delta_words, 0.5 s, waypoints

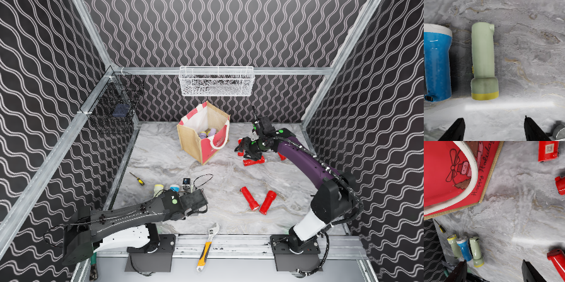R 138 684 479, -50 82 27, 80 56 -22, 56. L -105 791 269, 4 91 41, 100 -3 -3, 61. Camera 891, 0 78 63, 100 0 0

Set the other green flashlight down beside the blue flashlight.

R right 0 L left 13 up 23 near 6 tipnear 1 ccw 2 tipleft 3 open 1
